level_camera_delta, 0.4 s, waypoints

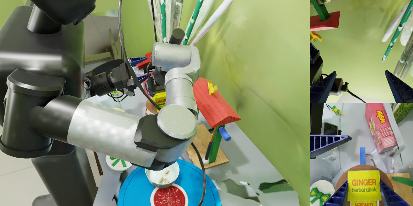R 19 599 725, -17 83 53, 95 0 30, 54. L -30 543 822, 94 -31 11, -17 -17 97, 90. Camera 851, 0 67 75, 100 0 0

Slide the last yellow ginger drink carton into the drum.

R499517500500500500464 L500500500500500500499
